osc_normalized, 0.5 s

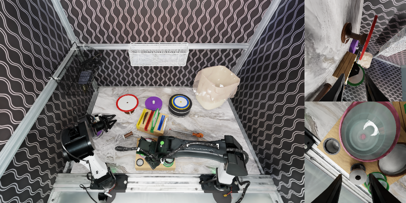R 92 55 115, 13 15 -98, 71 -70 -1, 52. L 359 322 92, 68 -69 -25, 37 3 93, 38. Camera -130 56 870, 63 1 -77, 1 -100 -1

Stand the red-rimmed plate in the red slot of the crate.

[0.044, -0.001, 0.137, 0.308, -0.415, -0.157, -0.15, 0.161, 0.015, -0.103, 0.030, -0.220, 0.058, 0.19]
